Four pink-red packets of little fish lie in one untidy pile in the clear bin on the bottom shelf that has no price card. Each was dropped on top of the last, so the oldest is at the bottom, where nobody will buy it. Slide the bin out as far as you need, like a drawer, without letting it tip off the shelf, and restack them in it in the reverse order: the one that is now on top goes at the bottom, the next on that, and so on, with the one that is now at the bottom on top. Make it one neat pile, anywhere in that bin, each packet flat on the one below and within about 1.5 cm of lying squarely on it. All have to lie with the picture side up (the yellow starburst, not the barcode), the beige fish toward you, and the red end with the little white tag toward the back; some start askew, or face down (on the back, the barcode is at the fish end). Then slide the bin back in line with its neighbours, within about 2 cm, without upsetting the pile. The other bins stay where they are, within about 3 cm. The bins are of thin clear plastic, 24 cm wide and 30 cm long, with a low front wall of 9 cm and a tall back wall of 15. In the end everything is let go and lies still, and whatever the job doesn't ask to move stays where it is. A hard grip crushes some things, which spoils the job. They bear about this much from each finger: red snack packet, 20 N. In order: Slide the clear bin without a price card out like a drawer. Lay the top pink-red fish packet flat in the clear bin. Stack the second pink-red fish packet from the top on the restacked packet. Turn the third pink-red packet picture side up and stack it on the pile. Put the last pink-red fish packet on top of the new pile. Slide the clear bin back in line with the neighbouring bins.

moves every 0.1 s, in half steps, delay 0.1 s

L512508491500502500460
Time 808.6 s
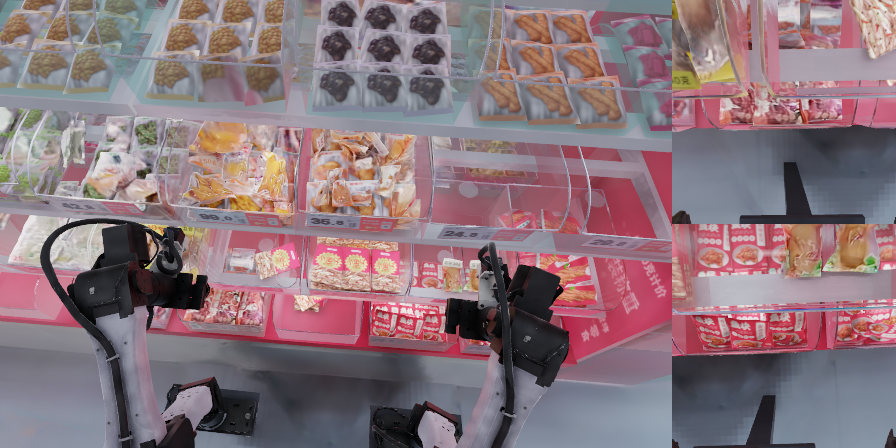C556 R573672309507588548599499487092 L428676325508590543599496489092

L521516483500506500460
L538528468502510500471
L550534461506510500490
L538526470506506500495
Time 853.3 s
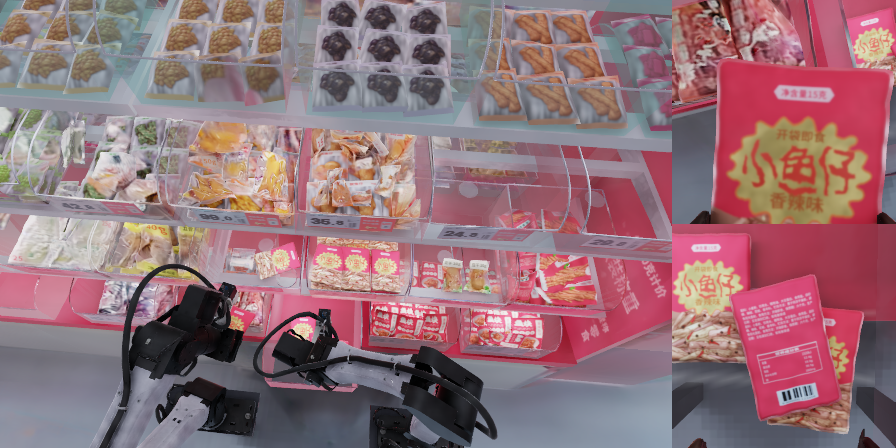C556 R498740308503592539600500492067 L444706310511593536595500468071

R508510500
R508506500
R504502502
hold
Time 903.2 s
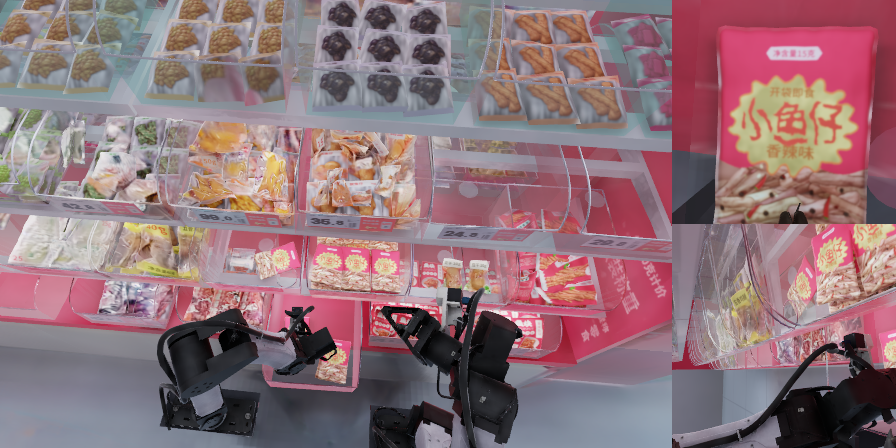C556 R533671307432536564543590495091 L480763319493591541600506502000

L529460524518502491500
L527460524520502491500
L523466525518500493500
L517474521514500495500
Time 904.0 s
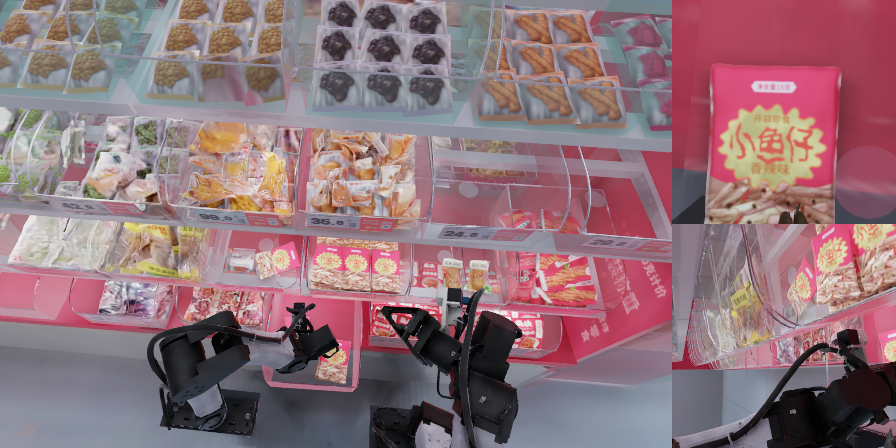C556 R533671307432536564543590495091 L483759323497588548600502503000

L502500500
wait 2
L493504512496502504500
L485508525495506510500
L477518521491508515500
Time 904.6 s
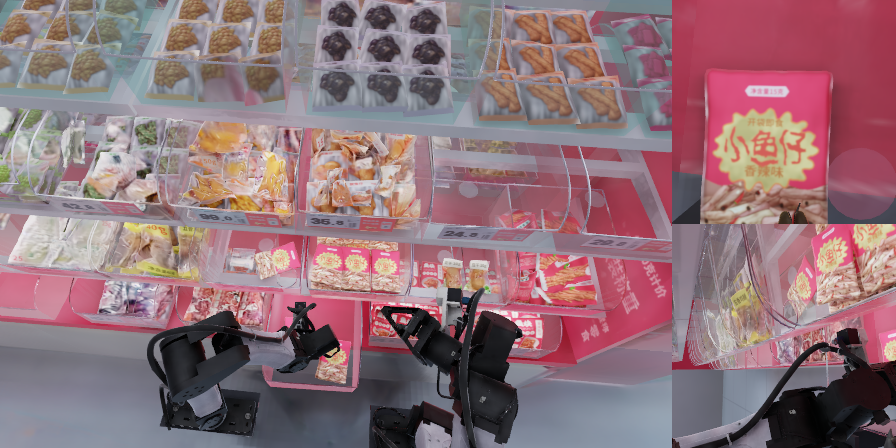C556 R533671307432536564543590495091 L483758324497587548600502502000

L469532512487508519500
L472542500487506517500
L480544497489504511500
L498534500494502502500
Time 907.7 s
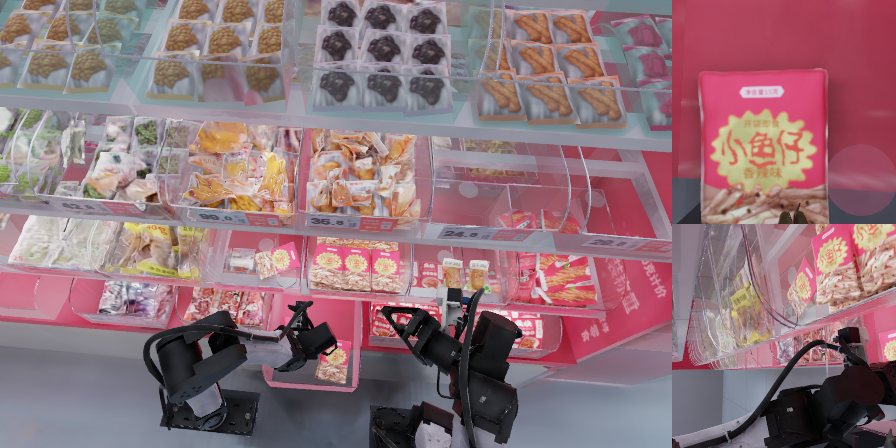C556 R533671307432536564543590495091 L483759323500589546600502497000

L483518521497500514500
L489516519497500512500
L487518515497500510500
L491514515498500508500
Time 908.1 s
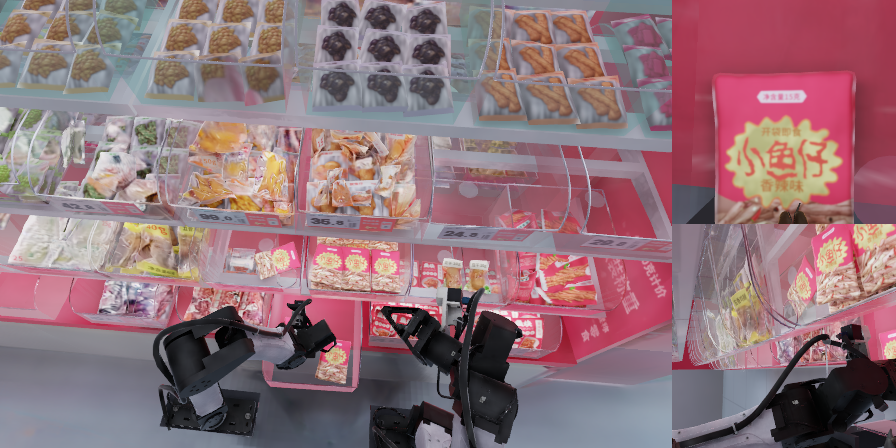C556 R533671307432536564543590495091 L480761324495589544600507498000

L497514516
L501516516
L503518518502502502500
L503516518
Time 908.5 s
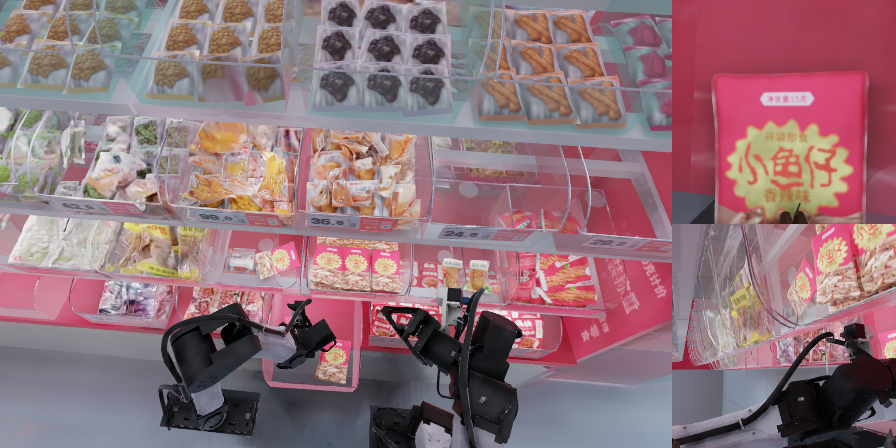C556 R533671307432536564543590495091 L480763325494590544600508498000

L499512514
L490512509498500506500
L490510509
L490510509
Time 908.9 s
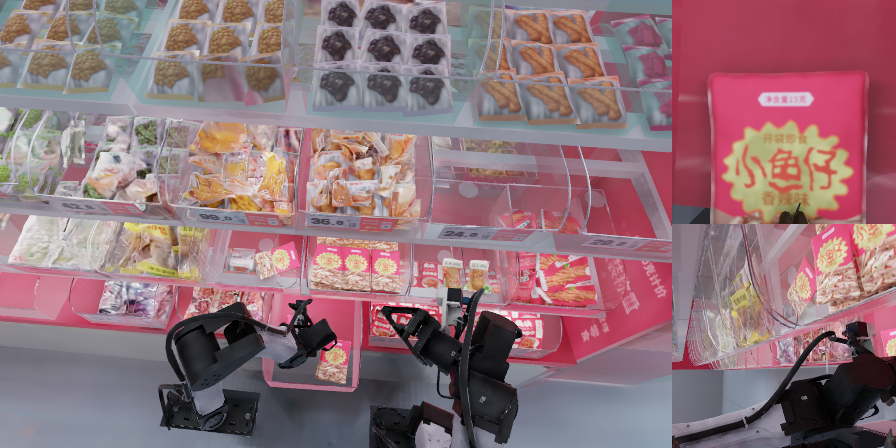C556 R533671307432536564543590495091 L481764326496589545600506498000

L490510509
L490510509
L490508509
L492506508
L492506508
L492506508
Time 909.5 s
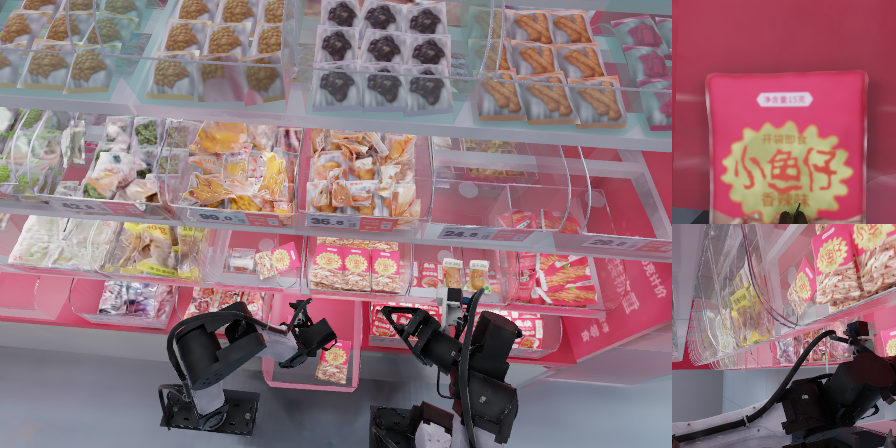C556 R533671307432536564543590495091 L481765326496589545600506497000

L492506508
L492504506
L492504506
L492504508
L492504508
L492504506
L492504506
L498504508
L506504508502498502500
L512504507
L516504507
L522502507
L526500507
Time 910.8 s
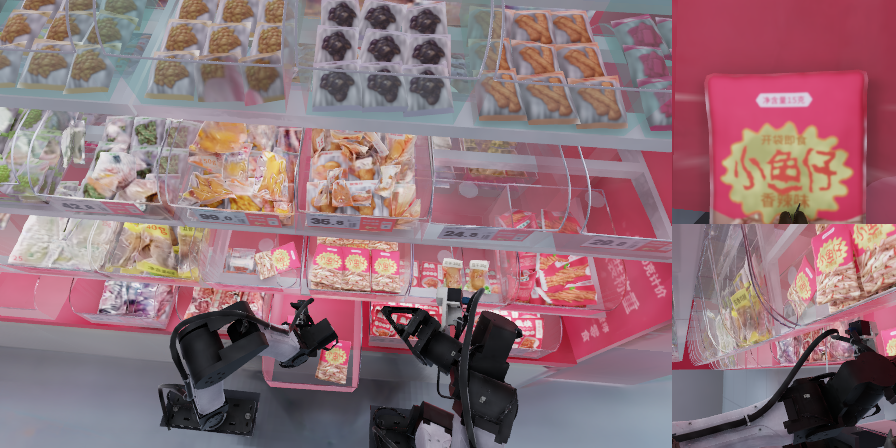C556 R533671307432536564543590495091 L482765326494589545600509497000

L527496509
L525490509502496494500
L524480507502498492500
L522472503502498492500
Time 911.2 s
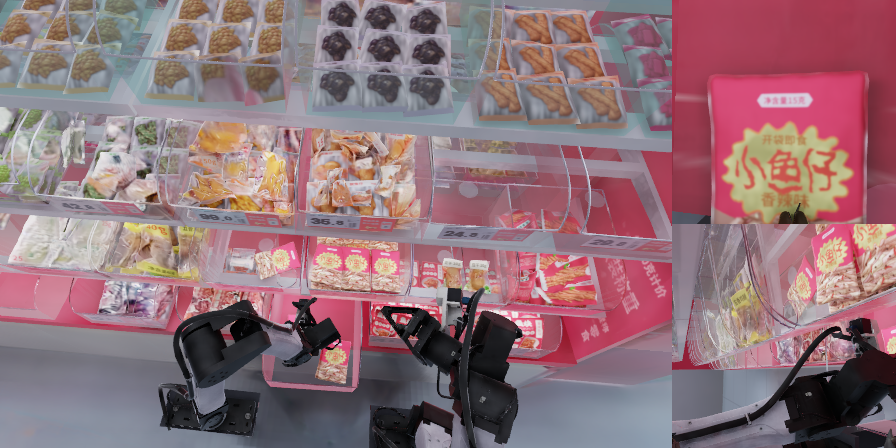C556 R533671307432536564543590495091 L482764327492589545599510498000

L518470495501498490500
L517468489503500488500
L513470485503500486500
L505478480501502490500
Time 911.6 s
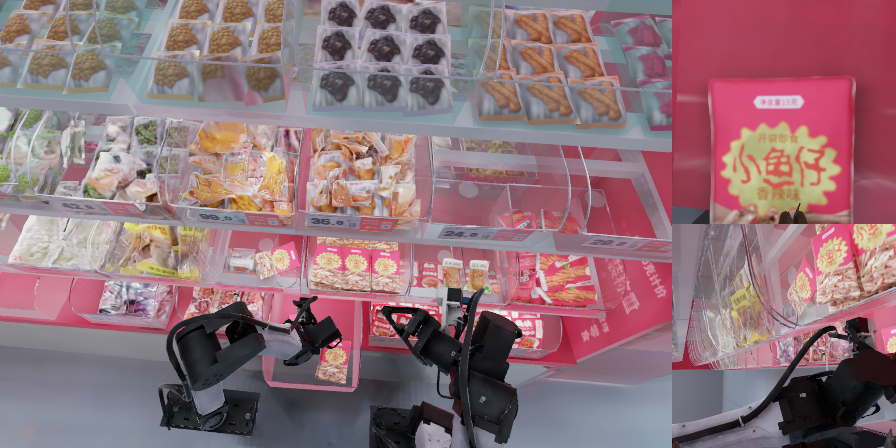C556 R533671307432536564543590495091 L484762327494589546600507498000

L499484478499502490500
L499484478501502490500
L501484482502500492500
L507486488502500492500
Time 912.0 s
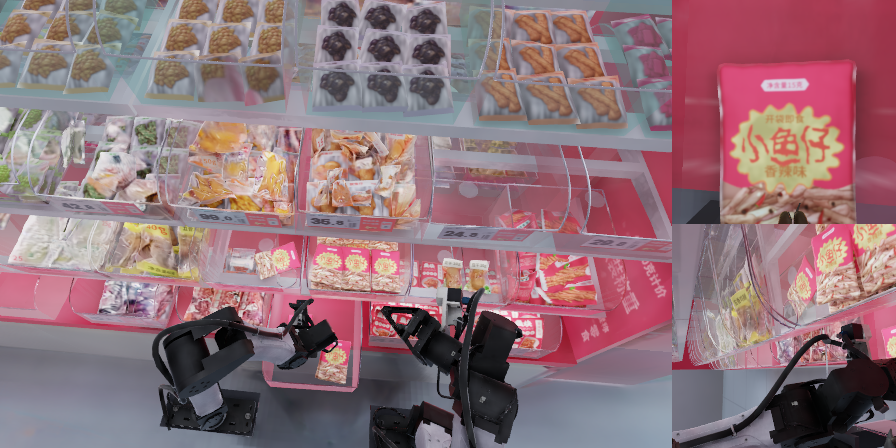C556 R533671307432536564543590495091 L482760324497589546600505497000

L508490492502500494500
L506492494
L506492494
L506490494
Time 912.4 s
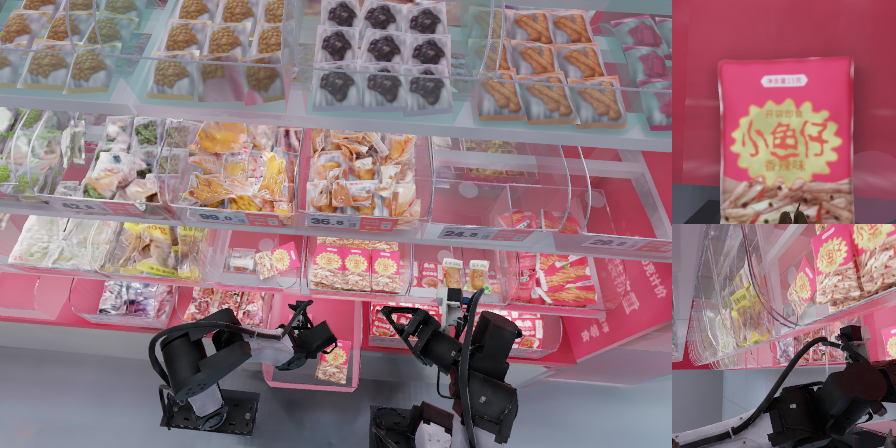C556 R533671307432536564543590495091 L482760324498589546600504497000

L506492496
L504496498
hold
hold
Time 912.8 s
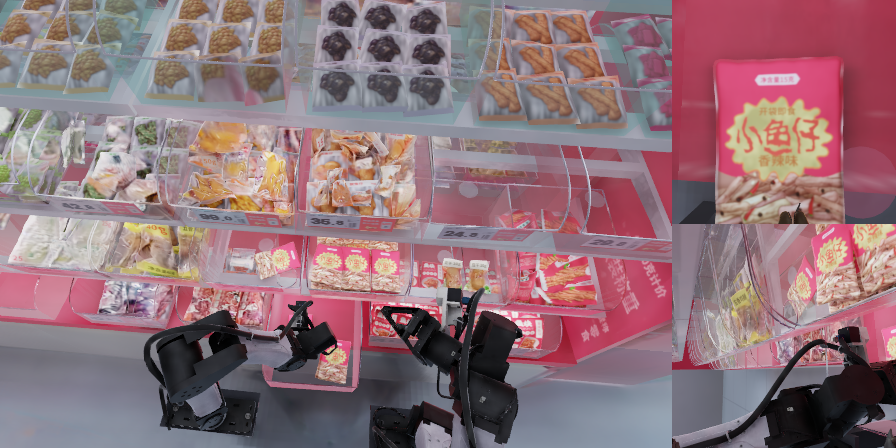C556 R533671307432536564543590495091 L483759323500588547600502497000

hold
L500500498500500500540
L500500500500500500540
L500500500500500500540
L500500500500500500540
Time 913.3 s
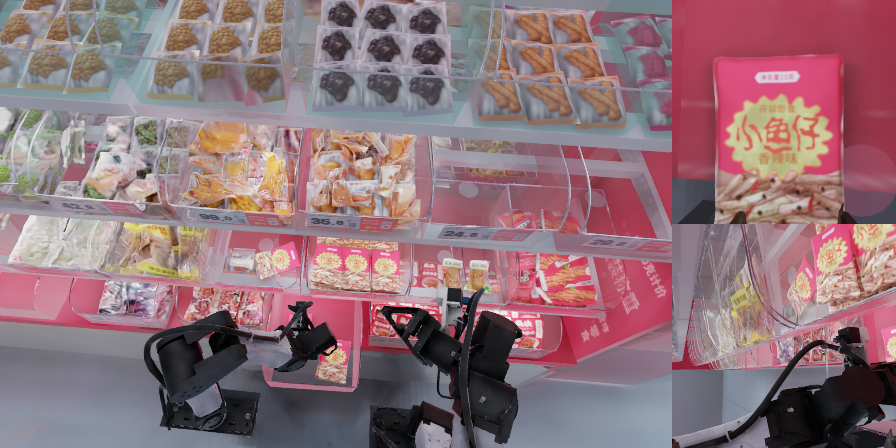C556 R533671307432536564543590495091 L483759323500588547600502497044

L500498500500500500538
L500500500500500500519
hold
hold
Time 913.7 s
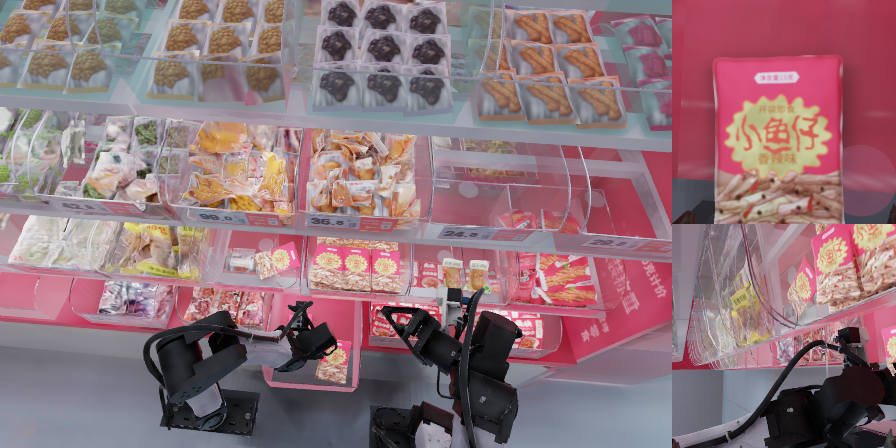C556 R533671307432536564543590495091 L483759323500588547600501497086

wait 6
L498510504492500506500
L497520510483500511500
L495526512485500511500
L497526514490500507500
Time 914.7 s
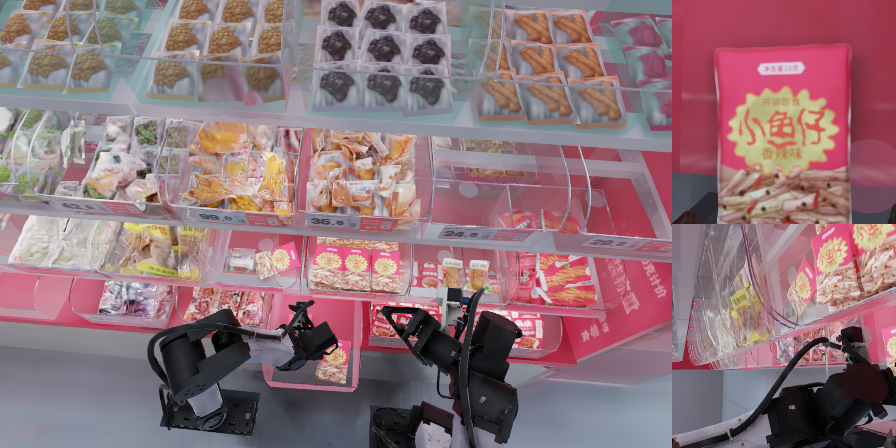C556 R533671307432536564543590495091 L483760323497590543600504497086

L495522510494502506500
L497516510496502504500
L501516514
L503516518500502500500
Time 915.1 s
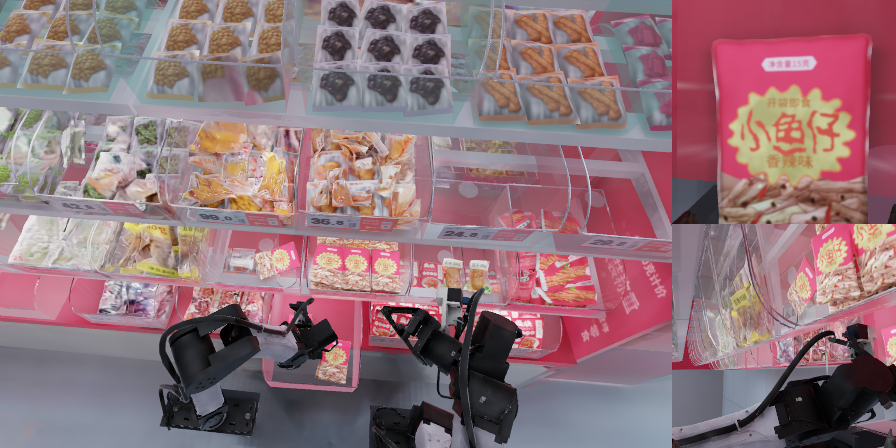C556 R533671307432536564543590495091 L482763323495592540600506497086

L503520518
L501518518
L495516512
L497510510
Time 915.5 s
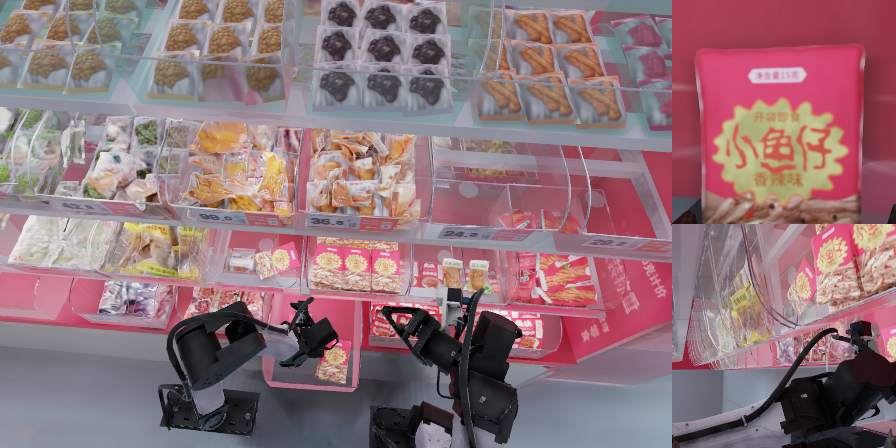C556 R533671307432536564543590495091 L483765324497592540600505497086

L499508510
L499508510
L499508510
L499508510
L499508510
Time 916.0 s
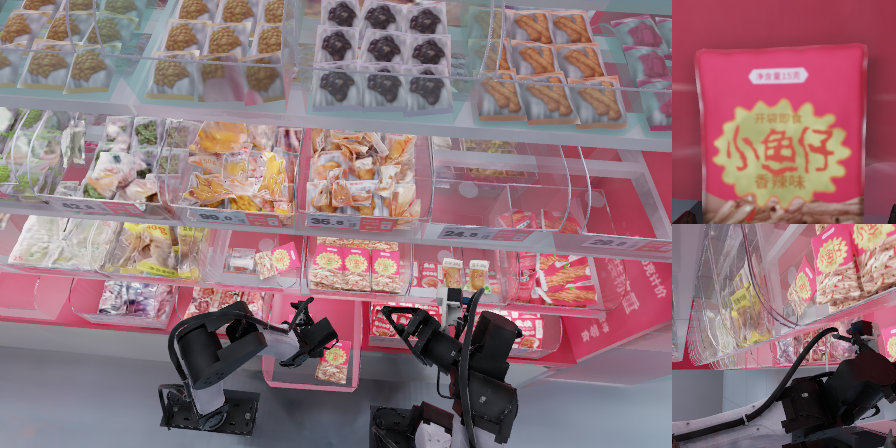C556 R533671307432536564543590495091 L483765324497592540600505496086

L498508508
L498508508
L498508508
L498508508
L498508508
L498508508
L500506506500500498495
L504504502500500494495
L500504500500500496495
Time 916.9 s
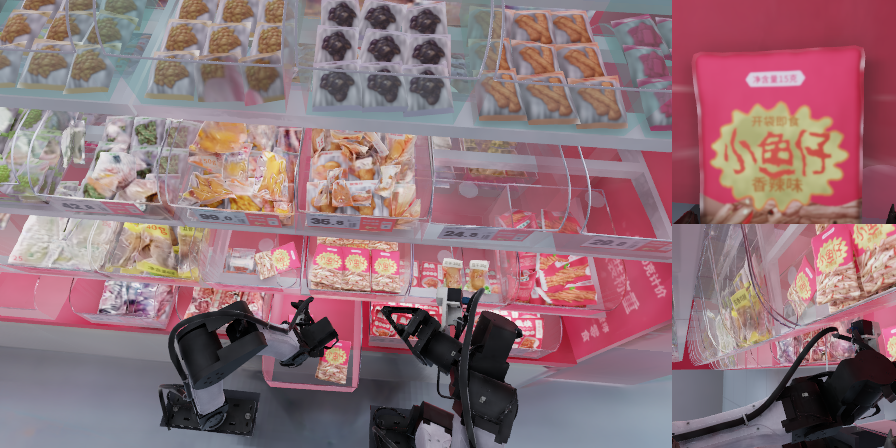C556 R533671307432536564543590495091 L484765325498591541600504496083

L494506496498500500495
L494504498498500500495
L496502500498500500495
L496502500498500500495
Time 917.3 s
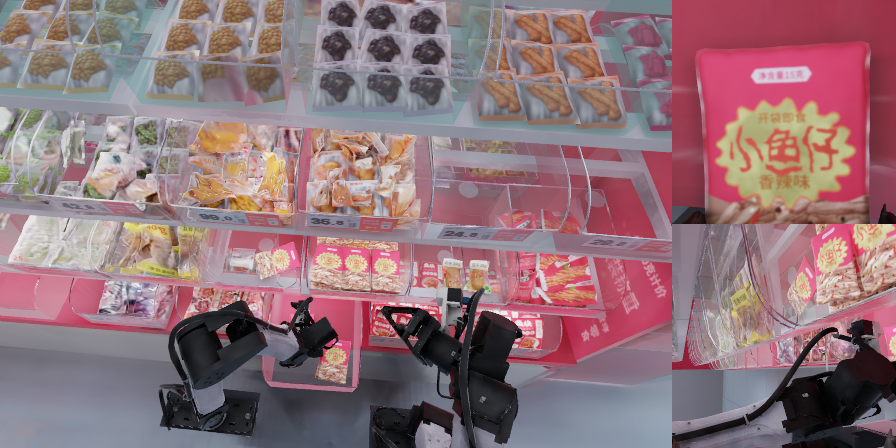C556 R533671307432536564543590495091 L484765325499591541600503496077

L496502500498500500495
L496502500498500500495
L498502500500500500495
L498502498500500500495
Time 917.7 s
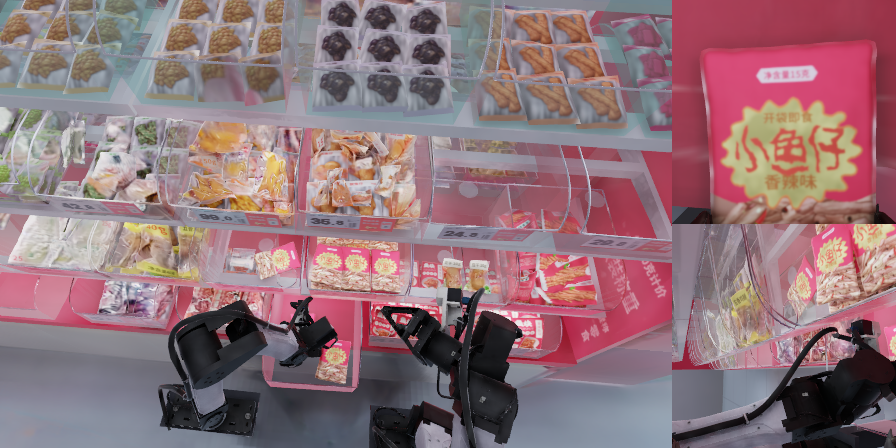C556 R533671307432536564543590495091 L483765325499591540600503496070

L498502498500500500495
L498502498500500500495
hold
hold
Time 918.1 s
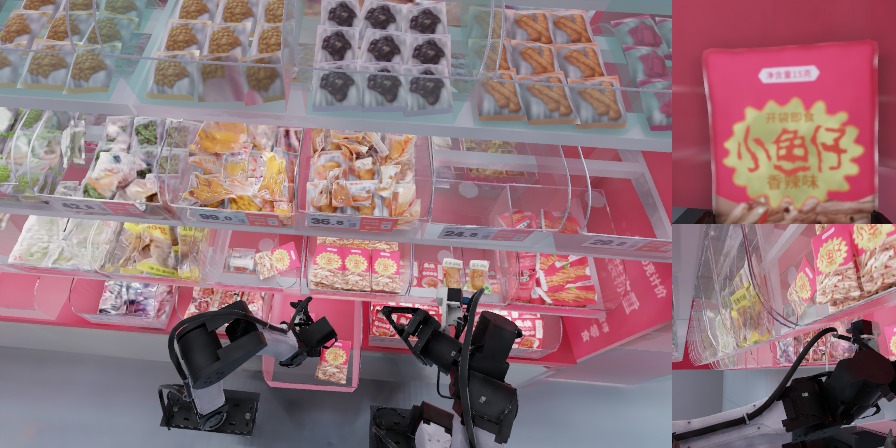C556 R533671307432536564543590495091 L483765325499591541600502496068

L506488500500500496508
L512474499504500494500
L519454489505500490500
L523436477507500488500
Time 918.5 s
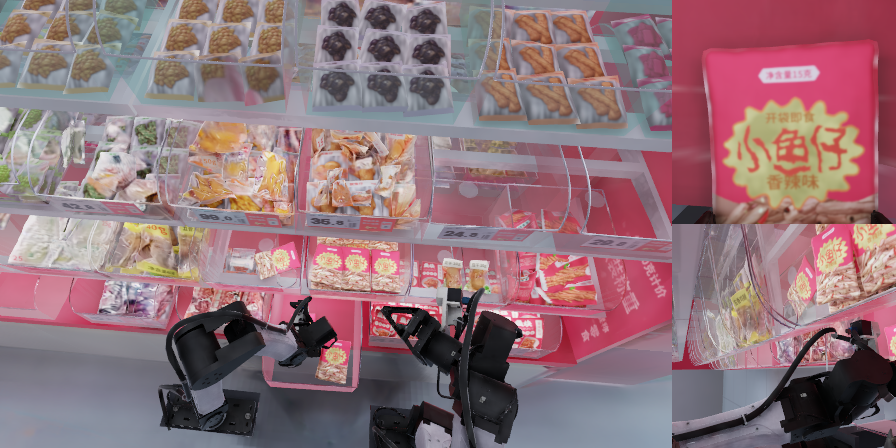C556 R533671307432536564543590495091 L484764325500591540600501496068

L522430463505500490500
L519434453504498492500
L531454446500504496500
L553468445500512498500
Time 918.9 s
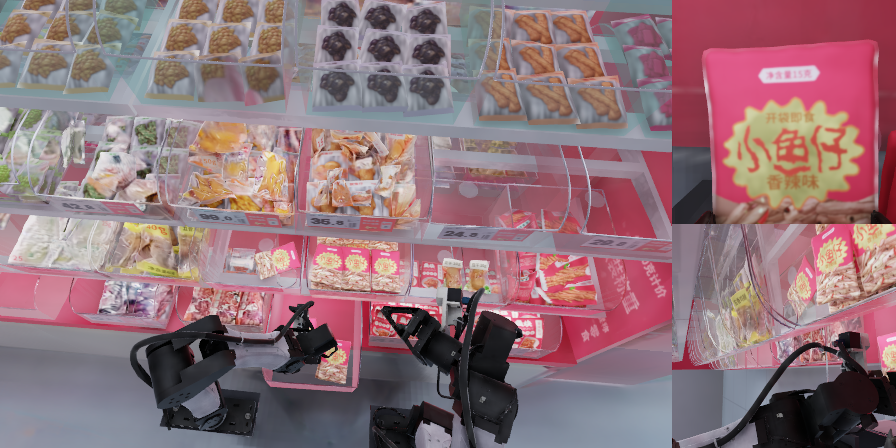C556 R533671307432536564543590495091 L484756317503592539600500493068

L574476456502514492500
L578480470503512488500
L567486476501510490500
L561488481501508490500
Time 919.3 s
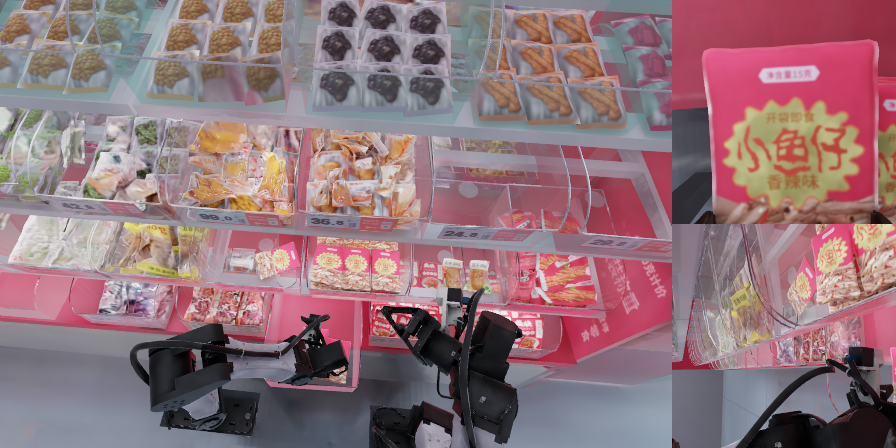C556 R533671307432536564543590495091 L492754309507592538599499484068

L549488489503504490500
L545488489503504490500
L542488492504502492500
L544488492502504492500
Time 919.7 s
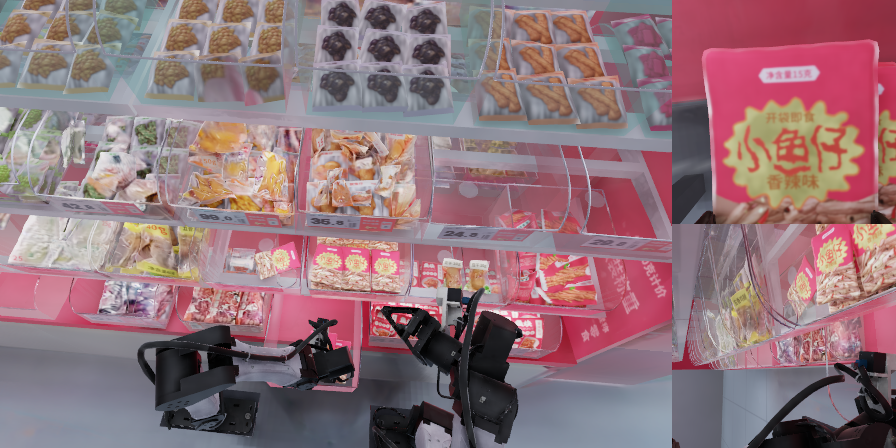C556 R533671307432536564543590495091 L497754307511592537598496480068

L542488492502502492500
L540488492502504492500
L539488490504504492500
L540488492504504492500
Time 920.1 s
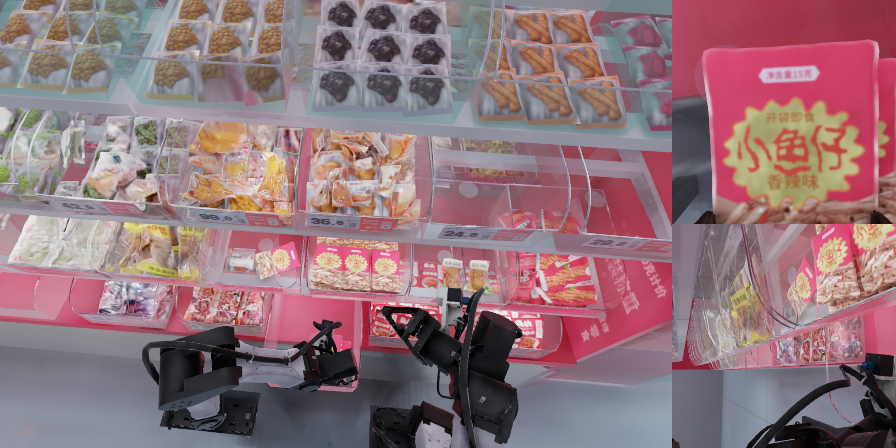C556 R533671307432536564543590495091 L500753306514592536597494477068

L536488494504502492500
L530488496504500494500
L526488499
L524488499
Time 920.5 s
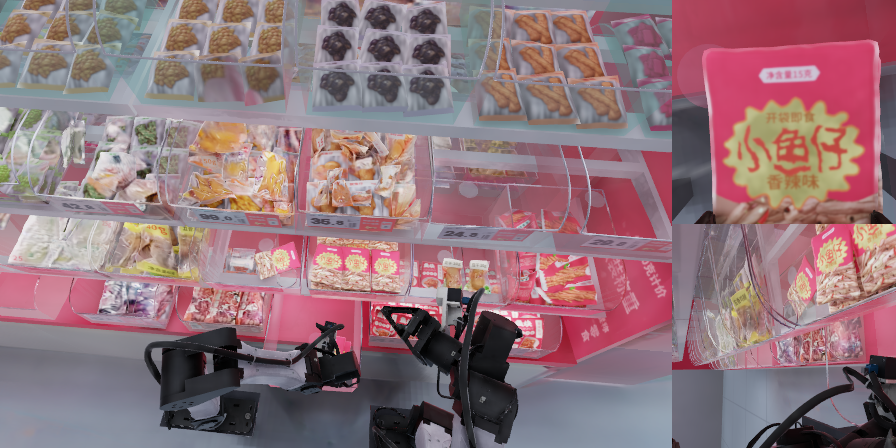C556 R533671307432536564543590495091 L502753305516592536597493476068

L524488499
L522488499
L516490501
L506496502
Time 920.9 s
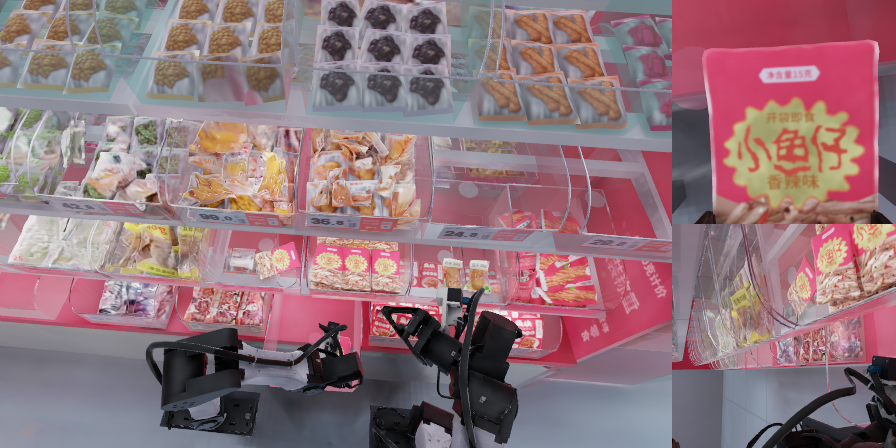C556 R533671307432536564543590495091 L504752304518591536597491476068

L502498504
hold
hold
hold
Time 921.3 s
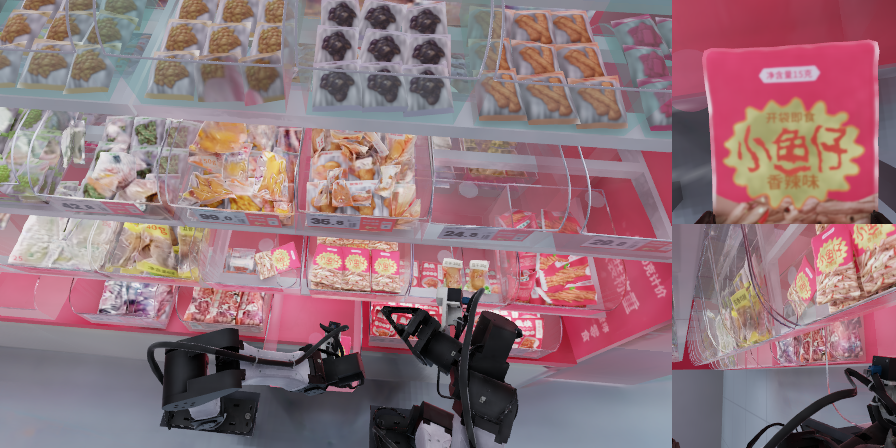C556 R533671307432536564543590495091 L505752305518591537597491476068

hold
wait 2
L500506500496502500500
L498514500
L500518500492502502500
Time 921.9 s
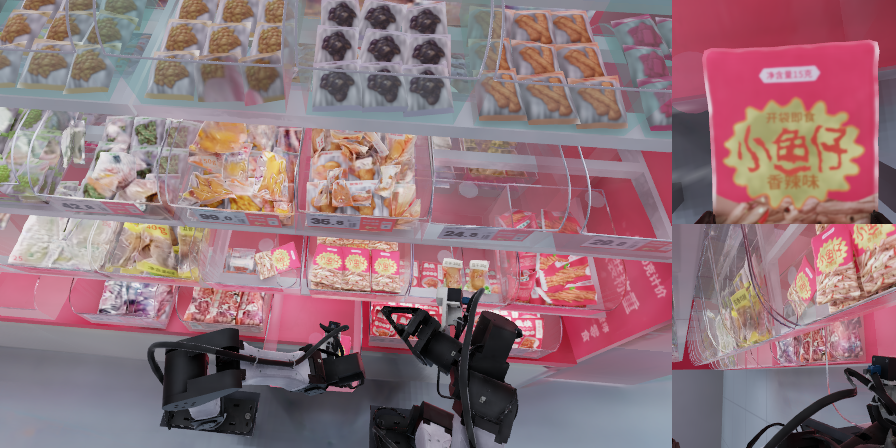C556 R533671307432536564543590495091 L505752305517591538597491476068

L500522500490502501500
L502522500490502501500
L502518502490502499500
L500512502492504500500
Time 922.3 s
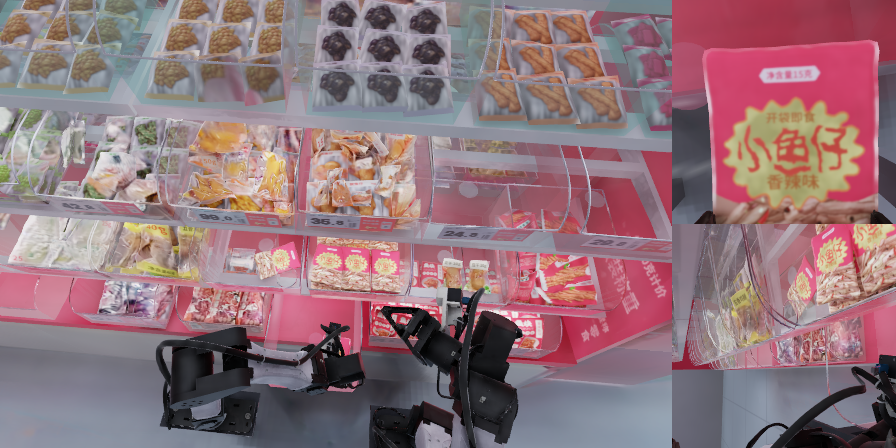C556 R533671307432536564543590495091 L505755304516592535597492477068

L502506502494504498500
L502504502496504498500
L502504502
L502504502
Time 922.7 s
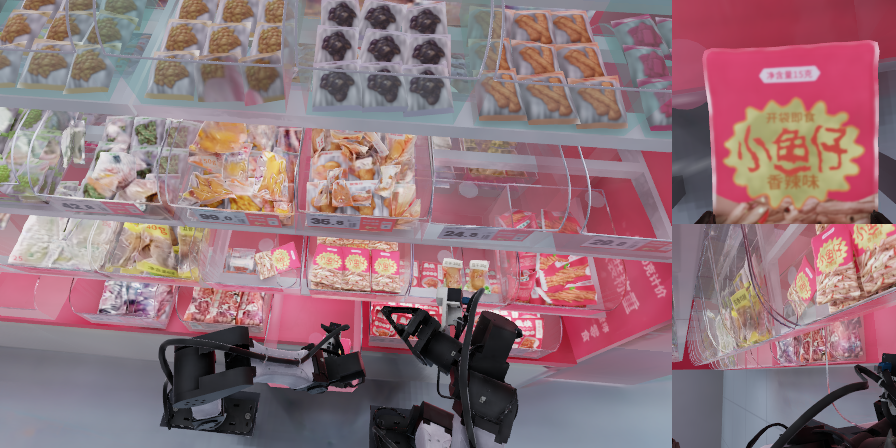C556 R533671307432536564543590495091 L505756304516593534597492476068

hold
L498504500
hold
L496502498
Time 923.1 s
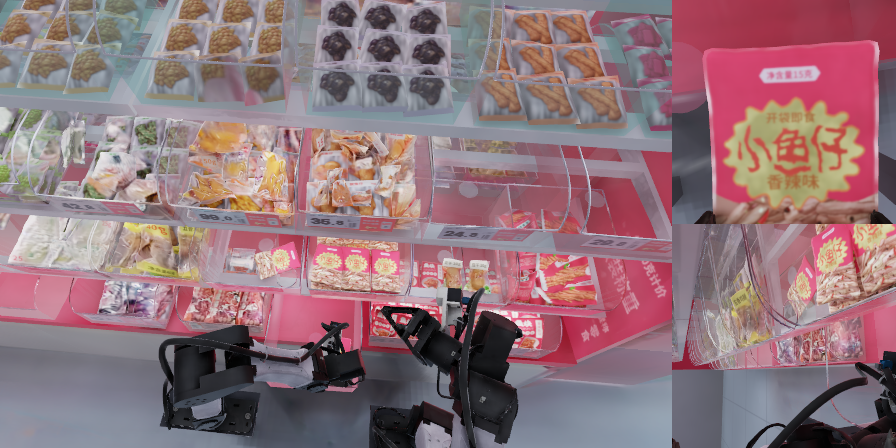C556 R533671307432536564543590495091 L506756305517593533597491476068

L496502498
L496502500
L496502500
L496502500
L496502500500498500514
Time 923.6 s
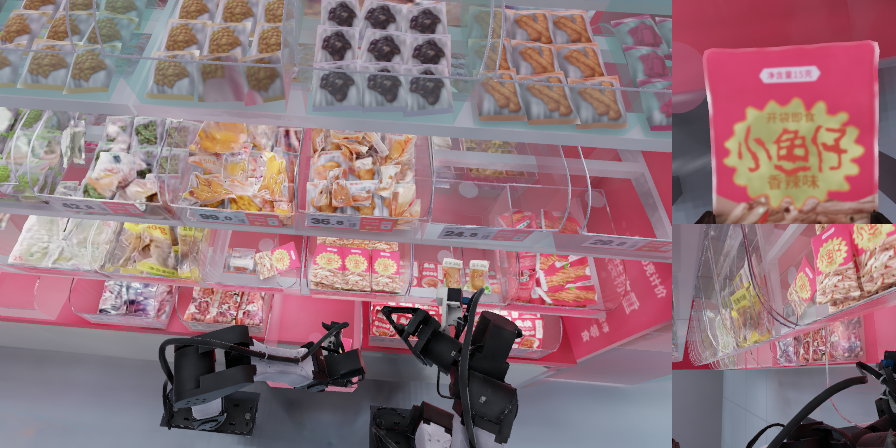C556 R533671307432536564543590495091 L506756305517593532596491475068

L496502500500498500513
L496502500500498500506
hold
hold
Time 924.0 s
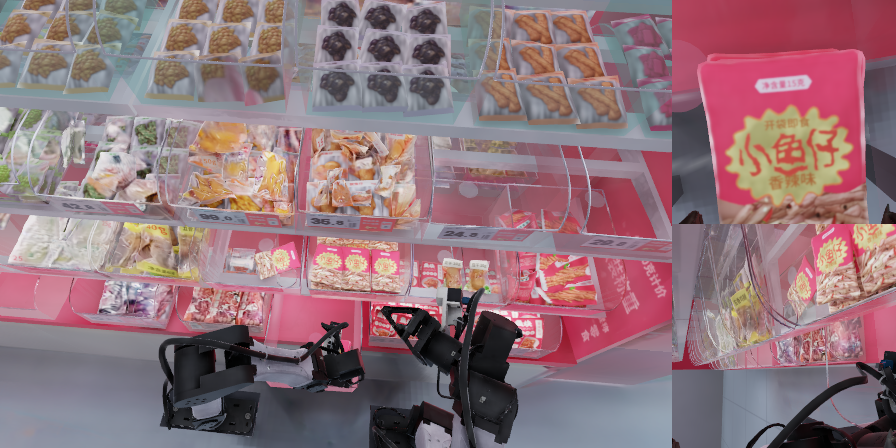C556 R533671307432536564543590495091 L505756305517593532596491475080

hold
L506486502500500498500
L512474503502500494500
L512452501502504492500
L514432499503508490500
L505424490506524494500
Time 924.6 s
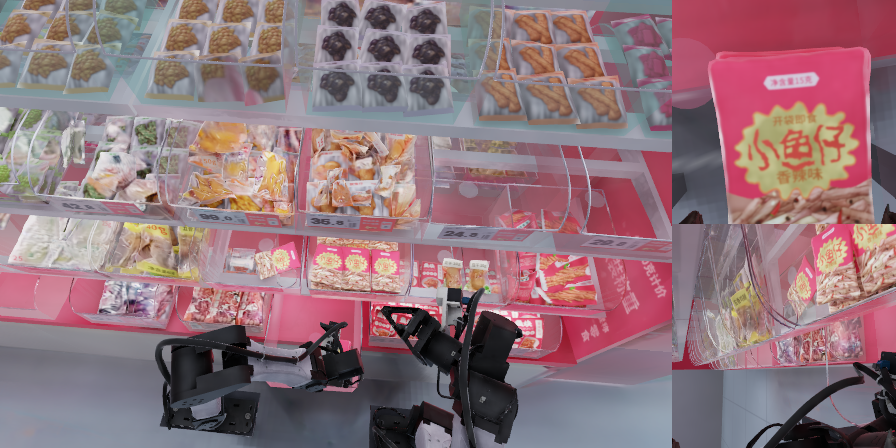C556 R533671307432536564543590495091 L504754304517593532596491475080

L499428478508540500500
L490434471508550506500
L484440465509556510500
L478446457507558514500
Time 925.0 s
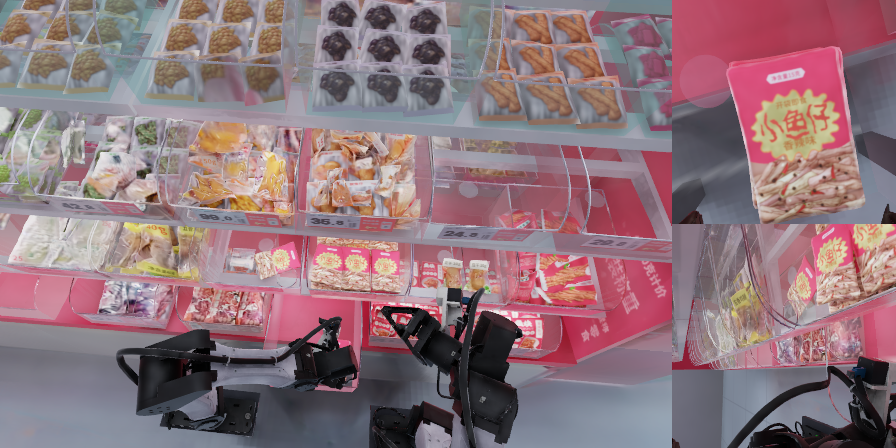C556 R533671307432536564543590495091 L501744303520592532592493461080

L471450456507560516500
L484466467505544510500
L499478480502530502500
L501492486500518502500
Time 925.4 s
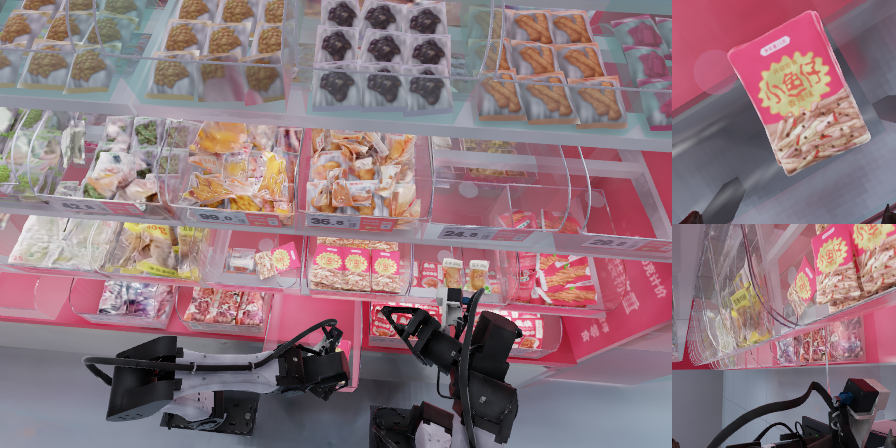C556 R533671307432536564543590495091 L497738298521593530581501441080

L501494488500512500500
L501492488500508500500
L499492488500506500500
L502494492
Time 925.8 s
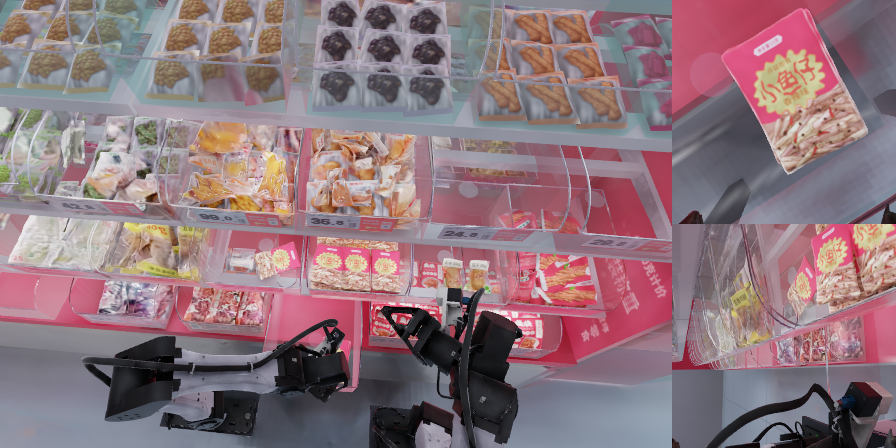C556 R533671307432536564543590495091 L497738298521593529578502438080

L504494496
L502496498
L502496498
hold
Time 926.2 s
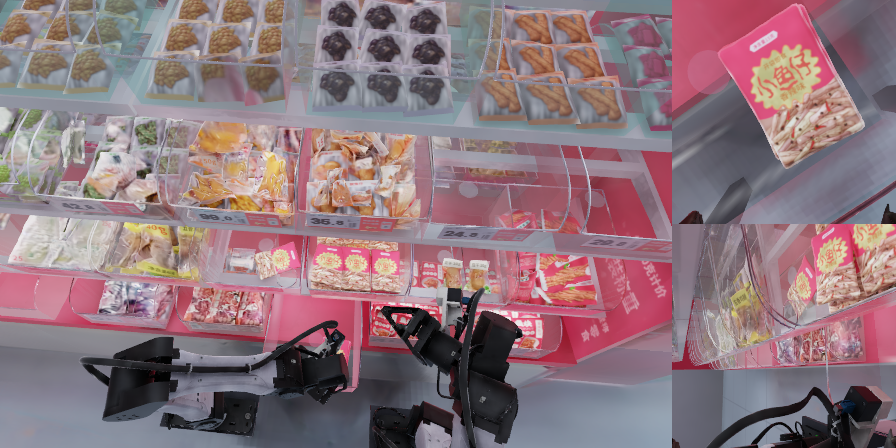C556 R533671307432536564543590495091 L497737297522593529577502436080

hold
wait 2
L504500498502514504462
L506500494502526508462
L501502490505538516482
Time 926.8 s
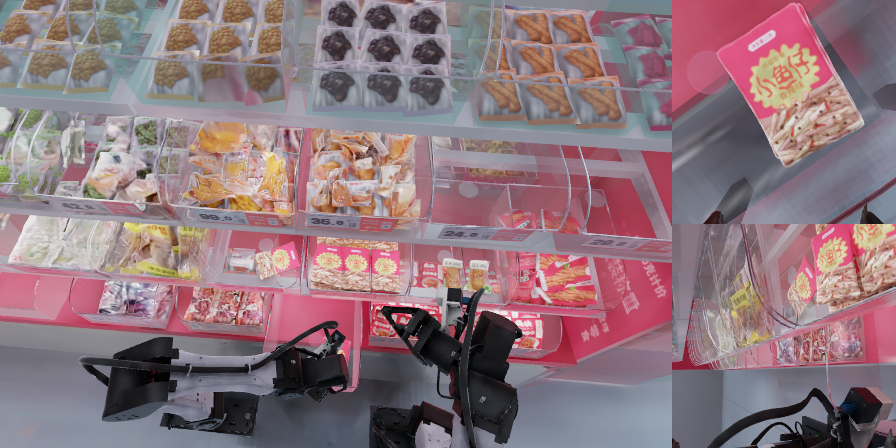C556 R533671307432536564543590495091 L497737297522593529575502434052

L499504488505544520500
L501504490505546520500
L501508490505546522500
L499510488505546524500
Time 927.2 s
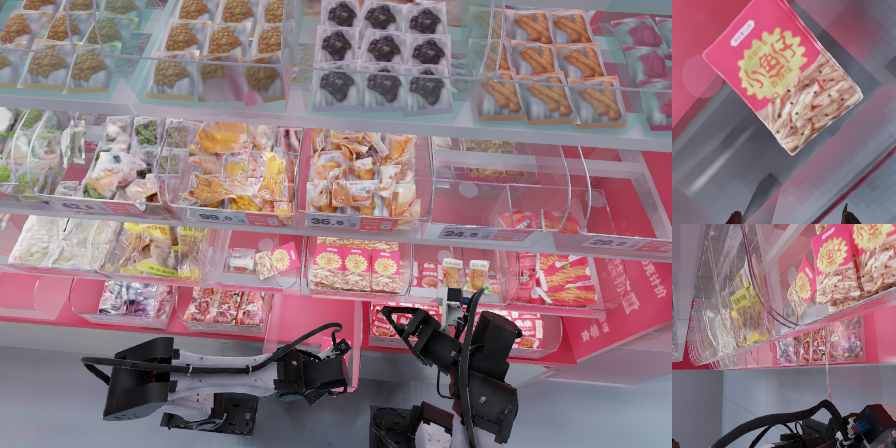C556 R533671307432536564543590495091 L496737295519595526560510421043

L499508488505548524500
L499508490505548522500
L499508490505548522500
L499510490505546524500
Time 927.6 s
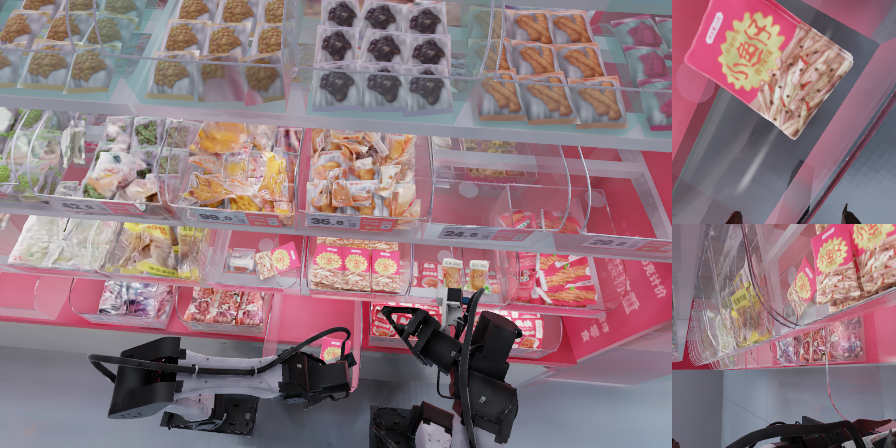C556 R533671307432536564543590495091 L494738293513596525538518409043

L499510490505546524500
L497512490505546524500
L496512492505546524500
L490524497505542526500
